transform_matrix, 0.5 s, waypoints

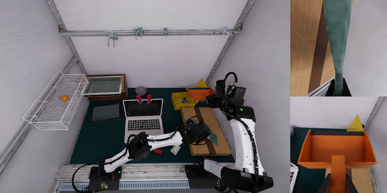R 329 -343 349, 82 1 -58, 1 -100 0, 21. L 190 -347 152, 33 -77 -55, 18 -51 84, 11. Camera -134 52 890, 66 0 -75, -1 -100 0
right matrix: 0.575 0.007 0.818 0.329 0.004 -1.000 0.006 -0.343 0.818 0.000 -0.575 0.349; gripper: 0.021
left matrix: 0.927 0.184 0.326 0.190 0.374 -0.514 -0.772 -0.347 0.025 0.838 -0.545 0.152; gripper: 0.011

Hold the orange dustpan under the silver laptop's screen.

right gripper: 0.000
left matrix: 0.941 0.183 0.284 0.185 0.338 -0.490 -0.803 -0.358 -0.008 0.852 -0.523 0.127; gripper: 0.000
